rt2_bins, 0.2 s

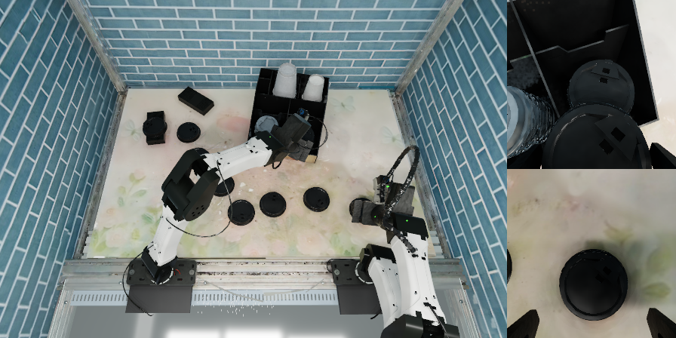R 179 -334 64, 49 -5 -87, -11 -99 0, 94. L 400 -100 118, 60 -34 -72, -50 -87 0, 90. Camera -139 46 936, 47 -1 -88, 0 -100 1

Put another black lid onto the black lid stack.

0 128 128 128 128 128 128 0 129 126 128 127 129 127 19
